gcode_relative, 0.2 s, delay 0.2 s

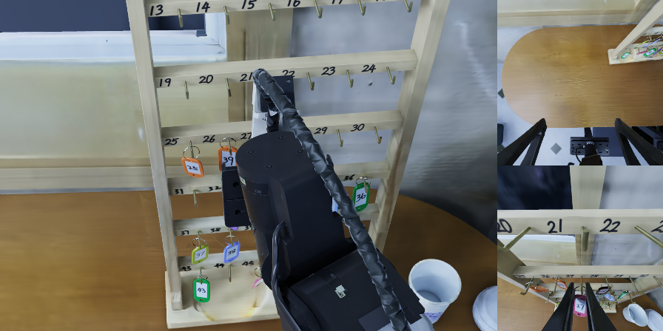R 470 -19 381, 94 10 -33, 11 -99 0, 17. L 272 278 321, 48 1 -88, 1 -100 -1, 93. Camera -4 4 949, 62 -1 -78, 0 -100 1

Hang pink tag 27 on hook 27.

T1 G91 G1 X-0.4 Y-0.2 Z0.4 A0.0 B0.0 C0.0 S12.8
